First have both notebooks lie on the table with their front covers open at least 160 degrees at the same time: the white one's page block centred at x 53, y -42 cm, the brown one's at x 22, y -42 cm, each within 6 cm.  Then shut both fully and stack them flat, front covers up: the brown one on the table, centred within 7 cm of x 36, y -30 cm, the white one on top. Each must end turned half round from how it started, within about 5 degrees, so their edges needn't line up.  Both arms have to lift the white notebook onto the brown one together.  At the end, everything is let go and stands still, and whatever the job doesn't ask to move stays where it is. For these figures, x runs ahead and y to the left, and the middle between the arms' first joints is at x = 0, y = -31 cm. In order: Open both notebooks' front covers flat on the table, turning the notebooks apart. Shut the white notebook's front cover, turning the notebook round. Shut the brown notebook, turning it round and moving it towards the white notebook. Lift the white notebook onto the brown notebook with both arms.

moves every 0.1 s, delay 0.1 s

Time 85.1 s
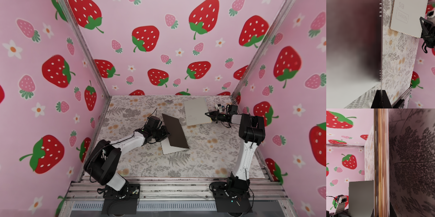C551 R579714404415527545529596499009 L507700352570565531564424513002

L494509497497497503498
L494509497497497503498
L494509497497497502498
L490519496497499505540
L485529494496500508540
L481537493496501509526
L479542494497501510500
L479544495498501508500
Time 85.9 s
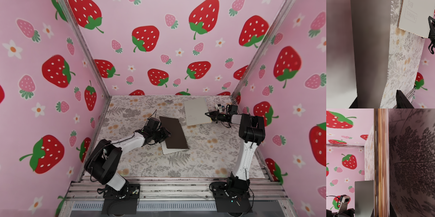C551 R579714404415527545529596499009 L504707351566570529568429517041

L482542496500501506500
L487532499502502504500
L491523502503502502500
L490516503504502501500
L486515502504502500500
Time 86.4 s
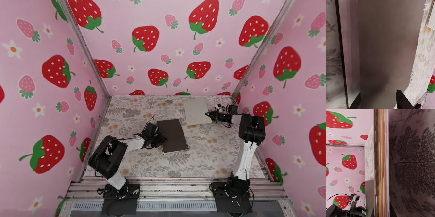C551 R579714404415527545529596499009 L499718349562574527571433519041

R500495501496500502492 L484514499503502501500
R500491501492500503492 L484512497
R500486503488500504492 L485506496502503500500
R501485503486501505492 L484501495502503500500
R500486501486501505492 L484484495502502495500
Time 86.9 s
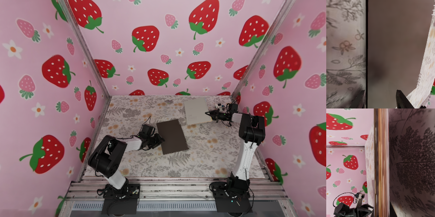C551 R579711405414528543527596491009 L492721349561574528572433519041

R500488500488501505492 L485469495502502491500
R500489500489500505492 L487461494501502489500
R500492500492500504492 L501472504499503488500
R500494499494500503492 L514485515497503488500
R499498499497500503492 L520493522497503489500
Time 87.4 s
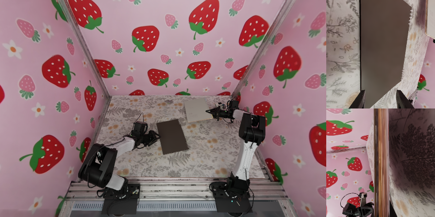C551 R579708405414530541524595481009 L489710351570565531562424519041

R499498499498500502492 L524496530499501489500
R499499499498500502492 L526496534501501489500
R499498499498500502492 L528497538502501489500
L530497539502501489500
L532496538503501489500
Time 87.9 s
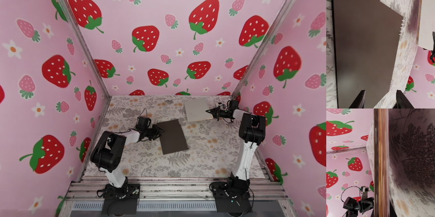C551 R579708405414530541524595480009 L497711365576558530553419523041

L532496537503501489500
L532497537503501489500
L532498537502501489500
L531498536502501490500
L531498536502501490500
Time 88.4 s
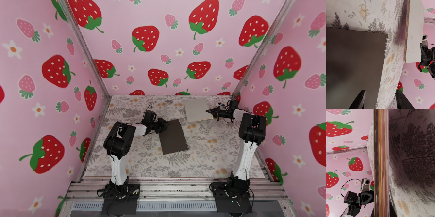C551 R579707405413530540523595479009 L508712380581549532543413524041

L531499535502501490500
L531501534501501490500
L532503533501501490500
L532505532501501491500
L531505529501501492500
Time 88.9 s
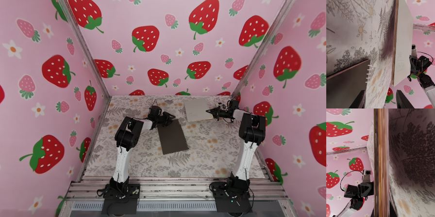C551 R579707405413529540522595478009 L519713395585540533533409524041

L523504519501501494500
L521506512501502496500
L520508508501502497500
L521510508
L520512506
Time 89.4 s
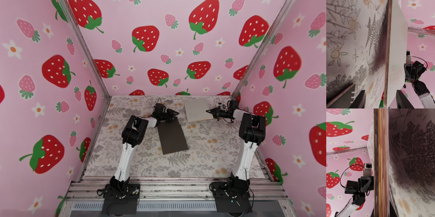C551 R579707405413529540522595478009 L527714401587536533528407524041

L516512505
L513510506
L511510506
L510511506
L510513505
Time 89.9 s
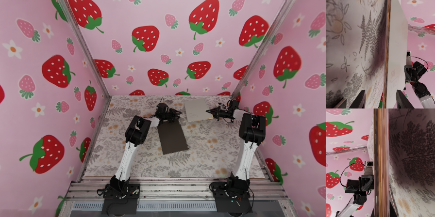C551 R579707405413529540522595478009 L531714403588534532527407523041

L510514503
L508514502
L505513500
L504512500
L503511500
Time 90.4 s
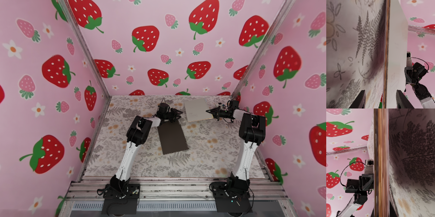C551 R579707405413529540522595478009 L533715404588534532527407523041

L503511500
L503511500
L503511500
L503511500
L503510500
L502507500
L501502500
hold
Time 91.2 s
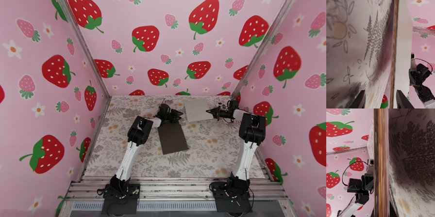C551 R579707405413529540522595478009 L534719404588535532528407524041

hold
hold
hold
hold
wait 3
L508496501501500500506
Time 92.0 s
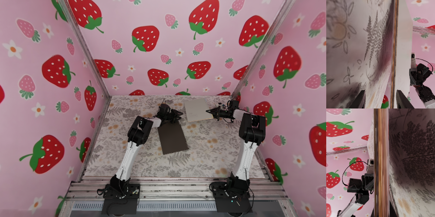C551 R579707405413529540522595478009 L534718404588535532528407523042

L515494501500500500506
L521497500
L522504498
L519510497497499501500
L514512498495498501500
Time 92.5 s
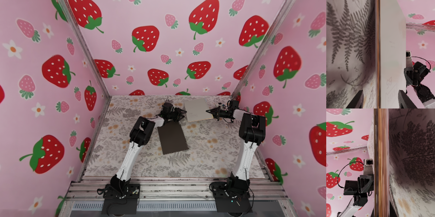C551 R579707405413529540522595478009 L542715404589533532528406519046

L510510500495498501500
L505506501496498501500
L504505501497498500500
L504506500497498500500
L507507499497499500500
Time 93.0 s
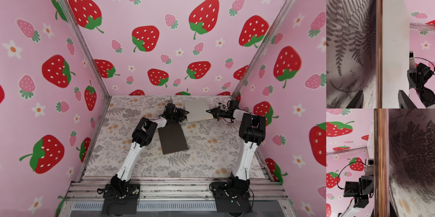C551 R579707405413529540522595478009 L545716404588534533529406520046

L509506499497499500500
L508506499497499500500
L504505499496499500500
L501506500496499501500
L499506500496499501500
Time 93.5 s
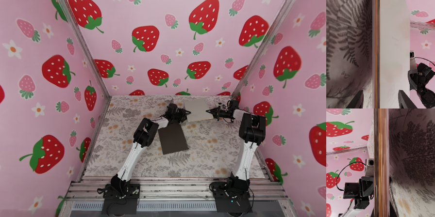C551 R579707405413529540522595478009 L548716404588534533528406520046

L498507500497499501500
L498507500497499500500
L498507500497499500500
L498507499497499500500
L498507499497499500500
L498507500497499500500
L498507499497499500500
L498506499497499500500
L498506499497499500500
L498506499497499500500
L498506499497499500500
L498506499497499500500
L498506499
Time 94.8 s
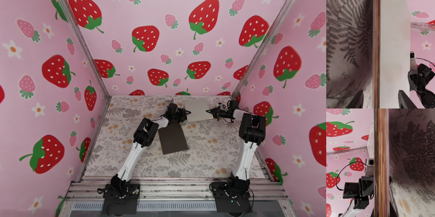C551 R579707405413529540522595478009 L548716404588534533528406521046

L498506499
L498506499
L498506499
L499505499
L499504500
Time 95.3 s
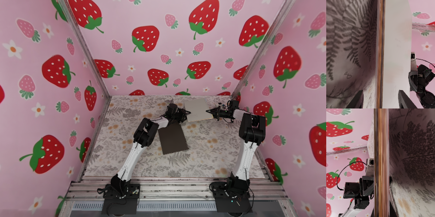C551 R579707405413529540522595478009 L548717403588535533528407523046

L499502500
hold
hold
hold
L499499500500500500495
L499499500500500500495
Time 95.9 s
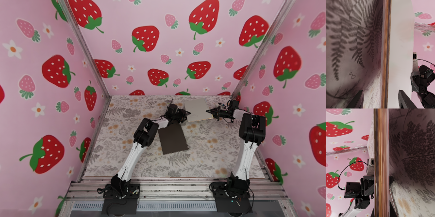C551 R579707405413529540522595478009 L548718403588535533528407523044

L500499501500500500494
L499500500500500500494
L499500500500500501494
L499501500499500501494
L499502499499500501494
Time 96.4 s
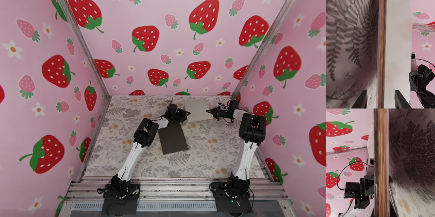C551 R579707405413529540522595478009 L548717404588534533528406522035

L499502499499500501494
L498503499498500502494
L498504499498500502494
L498505498497500502494
L498506498497500502494
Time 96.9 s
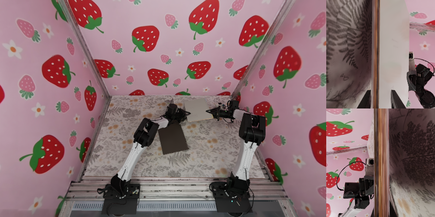C551 R579707405413529540522595478009 L549716404589532534526406520025

L498507498497500503494
L497508498496500503494
L497508497496500503494
L497508497496500503495
L497508497496500503507
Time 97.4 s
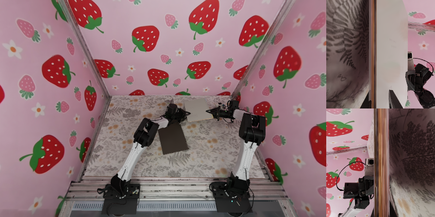C551 R579707405413529540522595478009 L549716404589532534526405520021

L497508497496500503500
L497508497496500503500
R496484495500501501492 L494491494496502503500
R492467491500503501492 L490474491496503503500
R483458480500506501492 L481464483497507504500
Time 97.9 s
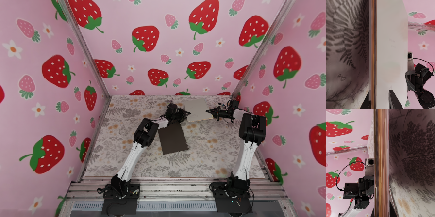C551 R579707404413529540521595476009 L548715403589533532527406521021

R475451473502509500492 L474458479499509503500
R469454473507509499492 L468461480502511502500
R466457478512509499492 L466464484507511501500
R471463486515507499492 L470469491510509500500
R471466486516507498492 L471472491511509500500
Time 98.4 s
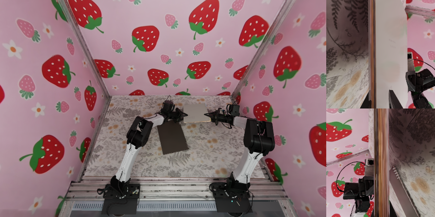C551 R569700389419533548514591461009 L538707392591538516533410528021

R470467484518507498492 L471471490512509500500
R474467486518506498492 L474471491513508500500
R473466486519507498492 L473469491514509499500
R471467485520508497492 L472470492515509499500
R474470486520507497492 L475472492514509498500
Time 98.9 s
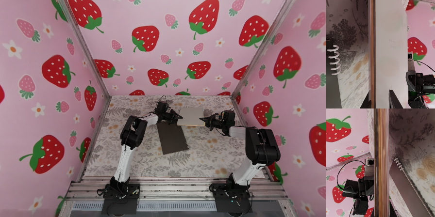C551 R558698379425534556510590458009 L528706386592539505537411526021

R473472484520508497492 L475473491514510498500
R472473483520508497492 L474473490514510498500
R475474485519508497492 L476474491514509498500
R474475483519508497492 L475474489514509498500
R473476482519509497492 L475474489514510498500
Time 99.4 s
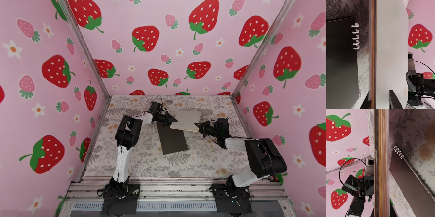C551 R546698369432534565506591460009 L517706379592539494539410520021

R476478483518508497492 L478476490514509498500
R475480482517509498492 L477478488513510498500
R474482480517509498492 L476479487513510498500
R477482482517509498492 L479478488513510498500
R477483482516510498492 L479479488512510498500
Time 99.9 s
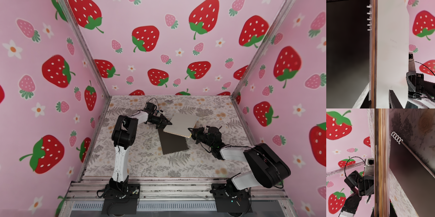C551 R535699359440533573503592461009 L507707372591539485541410514021

R476485480516510498492 L479480487512511498500
R479486483515510497492 L482482488511510498500
R480493481514510498492 L482490486509511498500
R480500481512510497492 L482497486508511498500
R482503482511510498492 L483501487507510498500
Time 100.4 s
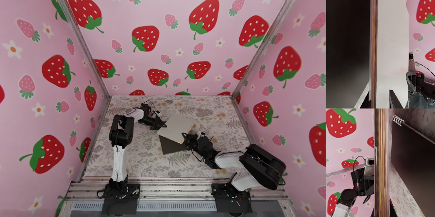C551 R525699351448527581500595468009 L499706368589540479541409504021

R488508486509508497492 L487506489505508498500
R493508491509506497492 L492506492505506498500
R496507494508505497492 L495506495505505498500
R498505496508504497492 L497504496504505498500
R499503497508503497492 L498503496504504498500
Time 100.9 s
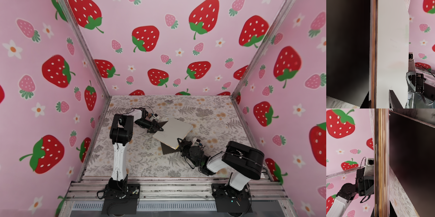C551 R519706346453526584498595470009 L494712364588540474541409500021

R500502498507503497492 L498502497504504498500
R500500499507502497492 L498500497503503498500
R502501499506502497492 L499502497503503498500
R502503500505502497492 L500504498502502498500
R503504501505502497492 L500506498
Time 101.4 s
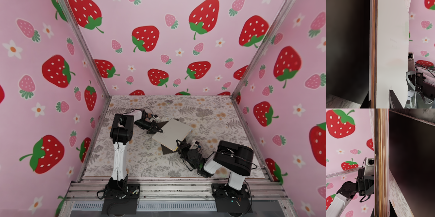C551 R518708345454524586498596473009 L493714364588540473540408497021

R503502501504501497492 L500505498
R504501501503501498492 L501504498
R504500501503501498492 L501502498
R504500501503501498492 L501502498
R503500501503501498492 L501502498
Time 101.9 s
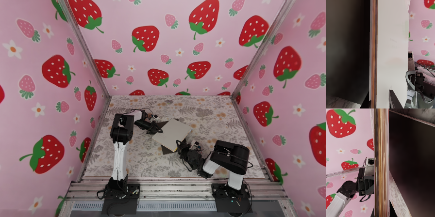C551 R518709345454523586499596474009 L493715364588539473540408496021

R503500500503501498492 L501502498
R503499500503501498492 L501502498
R504499501502501498492 L501502498
R504499501502501498492 L501501498
R504499501502501498492 L501501498
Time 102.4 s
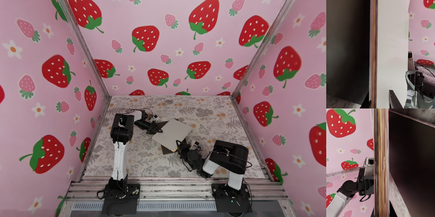C551 R518709345454523586499597474009 L493715364588538473539408496021

R503499500502501498492 L501501498
R503499500502501498492 L501501498
R503499500502501498492 L501501498
R504498501502501498492 L501501498
R504499501502501498492 L500501498
R504498501502501498492 L501500498
R503499500 L501500498
R503498500 L500500498
R503498500 L500500498
R504499501 L501500498
R504499501 L501500498
R503498501
R503498500 L500500498
R503498500 L501500498
R503499500 L501500498
R503498501 L500501498500501501527
R504498501 L500500498500501501527
R504498501 L501499500500500500516
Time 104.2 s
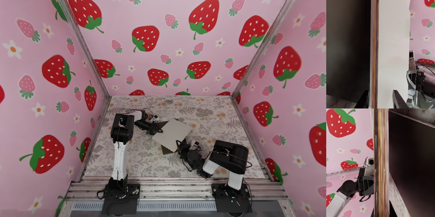C551 R518709345454523586500597474009 L493716362587540471540408495047

R503498500 L500497503
R503499500 L499496504
R503498500 L500496504
R504498501 L487491512
R504498501 L475486519
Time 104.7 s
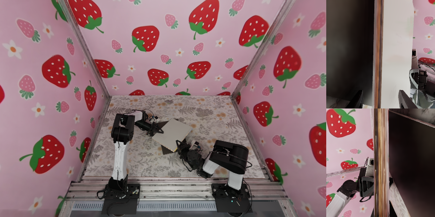C551 R518709345454523586500597474009 L493717361587540470541409495047

R504498501 L474484521
R503499500 L466478520503493500500
R503498500 L463473515503490502500
R503499500 L471475512503490502500
R501500500503501495492 L468466512507486504500
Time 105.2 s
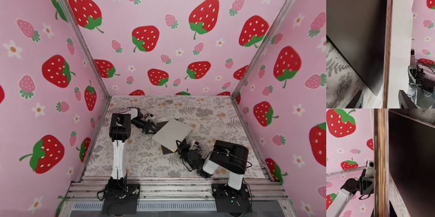C551 R518709345454523586500597474009 L481715367587542475543410499047

R499502500504500490492 L466459512510482505500
R499503501504500490492 L472462514510484505500
R498503500504500489492 L470463520512482505500
R497503499504500489492 L471469521511483505500
R497504499504500488492 L471473516509483505500
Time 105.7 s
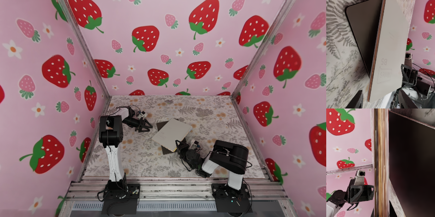C551 R517710346456525586508597476009 L472706367587549490549413500047

R498503499504500490492 L477475517509486503500
R498503499504499491492 L480475517510488503500
R499504498503499491492 L483476515509489502500
R498504498503499492492 L482476514509489502500
R498504498503500492492 L482475514509489502500
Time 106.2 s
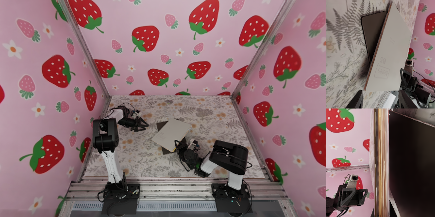C551 R516711346458526587515596478009 L466703368584554502554416503047

R498504498503500493492 L483476514509490502500
R498504498503500493492 L485477514509491501500
R499504498502499493492 L486477513508492501500
R499504498502499493492 L486477512508492501500
R499504498502499494492 L487477512508492501500
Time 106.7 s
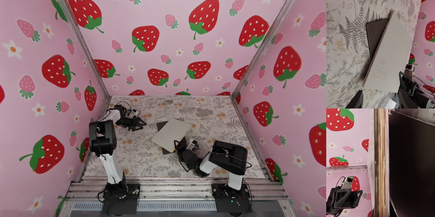C551 R515711346459527587520596480009 L462700369582556509556417505047

R499504498502499495492 L489478511508493500500
R500504498502499495492 L491480511508494500500
R500504498501499496492 L492482511508495499500
R500504498501499496492 L492482511508496499500
R500503498501499496492 L492481511508496499500
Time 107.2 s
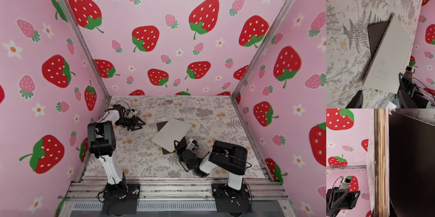C551 R515711346459527587521596480009 L462700369582557510557418506047

R500504498501499496492 L493481511508496499500
R500503498501499496492 L493481511508496499500
R500503498501499496492 L493481511508496499500
R500503498501499496492 L493481511508496499500
R500504498501499496492 L493481511508496499500
R500504498501499496492 L494482509507497499500
R500503498501500497492 L497487507505498499500
R500503498 L500492504503499499500
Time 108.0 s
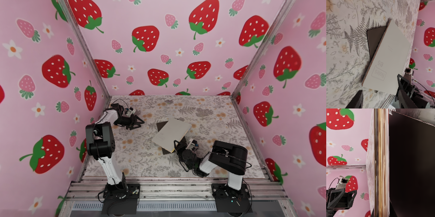C551 R515711346460527587522596480009 L460696371581557516557418503047

R500503498 L501495504
R500503498 L501496503
R500503498 L501496502
R501503498 L501496502
R501503498 L501496502
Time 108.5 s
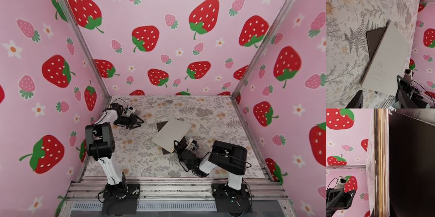C551 R515712346460527587522595480009 L460696371581557516557418503047

R501503498 L501496502
R501503498 L501496502
R501503498 L501496502
R501503498 L501496502
R501502499 L501496502
R501502499 L501496501
R501502499 L501496501
R501502499 L501496501
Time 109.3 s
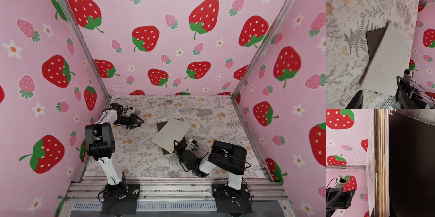C551 R515712346460527588523595481009 L460696372581556516557418503047

R501502499 L501497501
R501502499 L501498501
R501502499 L501497501
R501502499500499499540 L501497501
R501502499500499499540 L501498501
R500500500500499500540 L501498501
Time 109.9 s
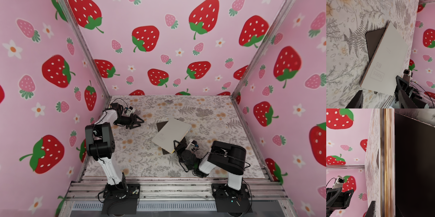C551 R516714345461530587526594479047 L460696372581556517557418503047

R497491501502499503513 L501498501
R495487502503499504507 L501498501
R495487502503499504500 L501498501
R495487502503499505500 L501498500
R495487502503499505500 L501498501
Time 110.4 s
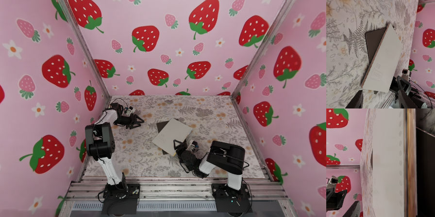C551 R516716345462531587528594479060 L460696372581556517556417503047

R494488503500498502500
R494489503496497498500
R493491504493496495500
R493492504491495494500
R493494504489494493500
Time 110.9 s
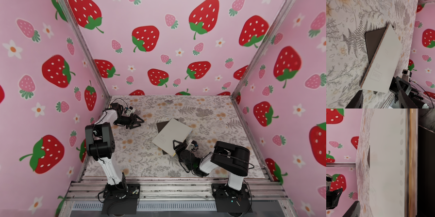C551 R515716344461539583535590474060 L460696372581556517556417503047

R494495504487493492500
R495496502485493491500
R496497501484492491500
R500499498483493490500
R503500495483493490500
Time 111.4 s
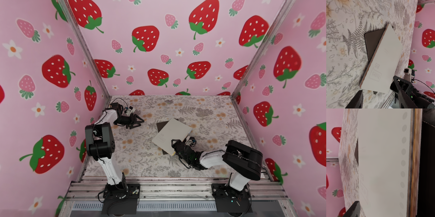C551 R514717345462560570550577460060 L460695372581556517556417503047

R506499493488494492500
R509498491492496495500
R510497491496497498500
R510497492497499499500
R512497492
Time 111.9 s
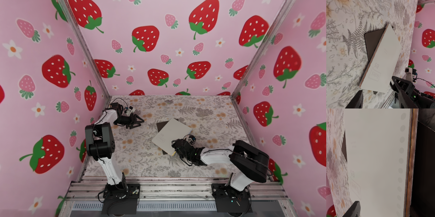C551 R516718342463568564555571457060 L460695372581556517556417503047

R514497492
R517496491
R519495490
R527485486502496497500
R534475483504492494500
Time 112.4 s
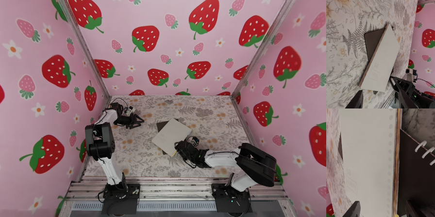C551 R522718338464569563557569456060 L460695372581556517556417503047

R538466482506488491500
R537460483508486490500
R539464483508485487500
R543470480507485484500
R532484485504489487500
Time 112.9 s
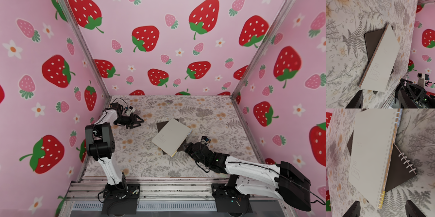C551 R536703331461566564570566473060 L460695372581556517556417503047

R519495490501493491500
R509503496499496494500
R504501499500498498500
R501495502
R499493503502500503500
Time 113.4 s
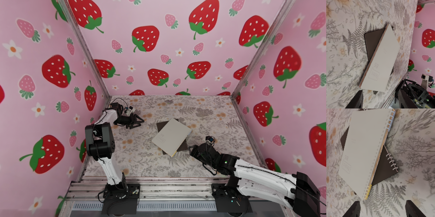C551 R541703327465571561578558478060 L460695372581556517556417503047

R499492503502500503500
R499492503502500503500
R499492504502500504500
R498491504502500504500
R498491504502500504500
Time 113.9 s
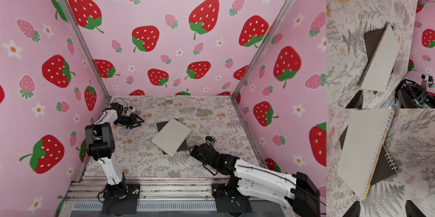C551 R541704327465571561579558478060 L460695372581556517556417503047

R498491504502500504500
R498491504502501504500
R498491504502501504500
R498491504502501504500
R498491504502501504500
R498491504502501504500
R498491504502501504500
R498491504502501504500
R497492503502500504500
R497494502501500503500
